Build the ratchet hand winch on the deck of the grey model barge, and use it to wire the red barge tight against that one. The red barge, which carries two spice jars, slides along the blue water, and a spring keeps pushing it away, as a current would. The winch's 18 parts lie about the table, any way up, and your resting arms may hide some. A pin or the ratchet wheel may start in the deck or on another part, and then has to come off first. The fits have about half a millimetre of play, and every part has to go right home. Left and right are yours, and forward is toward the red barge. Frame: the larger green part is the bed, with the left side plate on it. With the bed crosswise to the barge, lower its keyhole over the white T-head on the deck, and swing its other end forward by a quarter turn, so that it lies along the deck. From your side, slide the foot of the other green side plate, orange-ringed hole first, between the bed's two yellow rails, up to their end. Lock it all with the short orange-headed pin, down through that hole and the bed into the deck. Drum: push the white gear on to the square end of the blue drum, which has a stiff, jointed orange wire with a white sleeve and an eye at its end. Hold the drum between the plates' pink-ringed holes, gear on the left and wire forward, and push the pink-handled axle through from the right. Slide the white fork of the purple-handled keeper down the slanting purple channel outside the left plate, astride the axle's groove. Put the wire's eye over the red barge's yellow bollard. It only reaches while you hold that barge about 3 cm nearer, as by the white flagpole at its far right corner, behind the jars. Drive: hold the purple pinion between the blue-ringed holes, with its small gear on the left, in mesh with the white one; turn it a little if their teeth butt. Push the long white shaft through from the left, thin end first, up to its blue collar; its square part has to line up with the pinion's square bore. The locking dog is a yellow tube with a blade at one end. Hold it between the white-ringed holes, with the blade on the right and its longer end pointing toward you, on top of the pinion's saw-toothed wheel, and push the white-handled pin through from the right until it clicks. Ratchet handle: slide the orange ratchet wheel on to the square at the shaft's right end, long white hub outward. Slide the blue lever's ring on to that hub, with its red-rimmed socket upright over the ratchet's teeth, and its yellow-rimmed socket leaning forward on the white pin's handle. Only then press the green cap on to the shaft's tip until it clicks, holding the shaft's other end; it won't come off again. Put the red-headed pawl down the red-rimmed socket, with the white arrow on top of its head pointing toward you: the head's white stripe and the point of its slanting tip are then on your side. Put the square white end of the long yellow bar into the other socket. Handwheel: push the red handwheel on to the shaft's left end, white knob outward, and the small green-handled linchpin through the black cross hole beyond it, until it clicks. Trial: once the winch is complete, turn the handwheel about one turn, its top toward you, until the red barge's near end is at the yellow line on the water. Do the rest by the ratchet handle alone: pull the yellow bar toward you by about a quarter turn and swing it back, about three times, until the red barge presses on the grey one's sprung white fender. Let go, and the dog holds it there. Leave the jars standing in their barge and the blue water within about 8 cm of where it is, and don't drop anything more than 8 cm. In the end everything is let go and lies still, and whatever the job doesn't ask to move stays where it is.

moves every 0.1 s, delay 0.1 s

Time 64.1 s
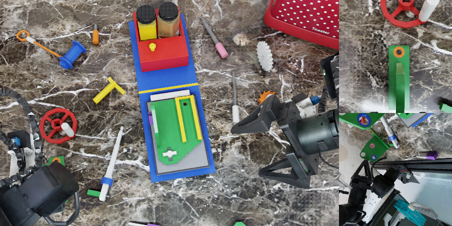C569 R533658290422563495553560440094 L438689285490587549598500519033

hold
hold
L504505505500501498489
L507509511501503497489
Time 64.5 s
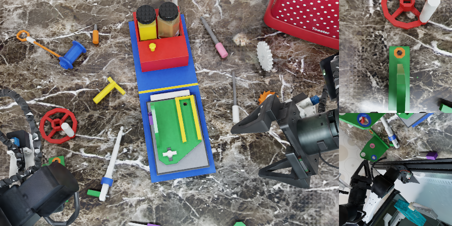C569 R533658290422563495553560440094 L438689285490586549598500520031

L507517515501504498494
L508521517501505498500
L508522516501505498500
L507521516500505497500
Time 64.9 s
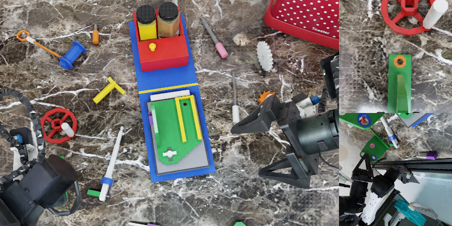C569 R533658290422563495553560440094 L437695289489586551598500521023

L507517514500504497500
L507514511500504497500
L507512508499504498500
L505510505498503498500
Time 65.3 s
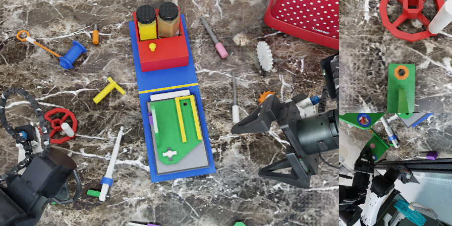C569 R533658290422563495553560440094 L436701293489586551598500521023

L505507503498503498500
L506504502499503498500
L506502501499503498500
L505501500498503498500
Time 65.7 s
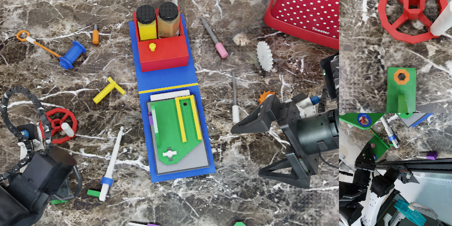C569 R533658290422563495553560440094 L436703294489586550598500522023

L505502499498503498500
L505502499498503498500
L505501499499503498500
L503501500
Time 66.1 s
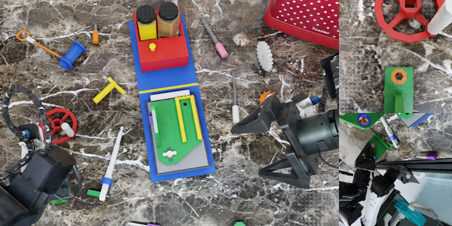C569 R533658290422563495553560440094 L437703294490586550598500520023

hold
hold
hold
hold
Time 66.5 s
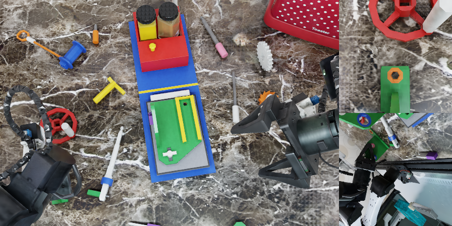C569 R533658290422563495553560440094 L438703294492586550598499518023

L499500500500499500477
L499500500500499500477
L500499500500499500492
L500499500500499500494
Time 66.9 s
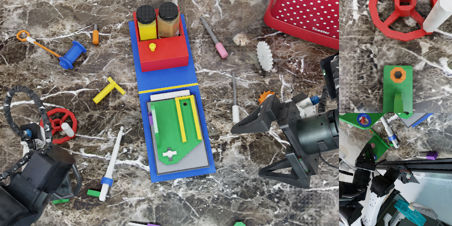C569 R533658290422563495553560440094 L438703294492587549598499518007

L500499500500499500494
L500499500500499500494
L500500500
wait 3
R503497502503499499500 L497494497498500502494
R506495504506498499500 L495489494497500503494
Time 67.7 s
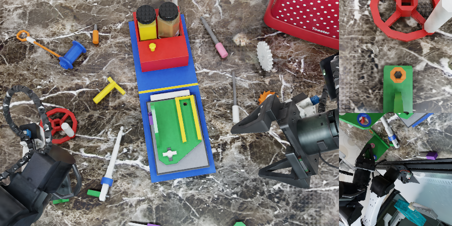C569 R533658290422563495553560440094 L437703294491587549598499519007

R511490508511498499500 L495474493497500503494
R516486511515498499500 L496461495497501502494
R522481514519498498500 L498443498498501502494
R526477515523497496500 L498434497498502503494
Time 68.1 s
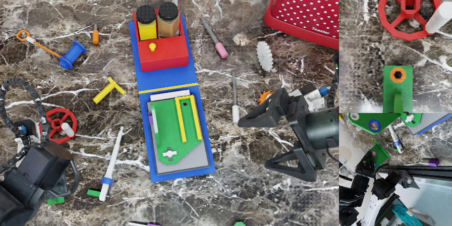C569 R536655293422563502552566446094 L437695293490588547598500520007

R530474516526497494500 L505427499497506502494
R532472517528497492500 L511425500497509502494
R533474515527497491500 L529432506497516502494
R532475514525497490500 L545441512498522502494
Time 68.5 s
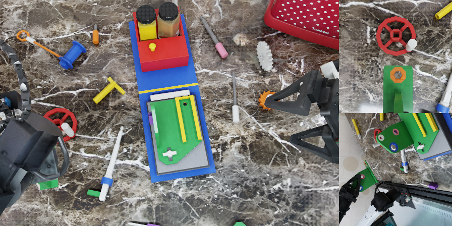C569 R546646300426563521555576465094 L441670297493586550599498517007

R528479511521498490500 L561458516497527502494
R525481509518498490500 L570468519498529501494
R520485506515498491500 L578480516499531500494
R518487505513498491500 L582483514500531499494
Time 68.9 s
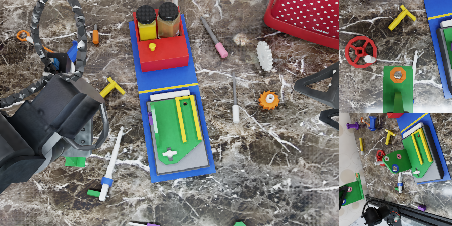C569 R555638304432563536561577481094 L462657304503588547600501492007

R514490504509499493500 L587491512502531497494
R511492503507499494500 L590496512502530497494
R507496502504500496500 L590504508503530496494
R504498500502500498500 L591507507503529495494
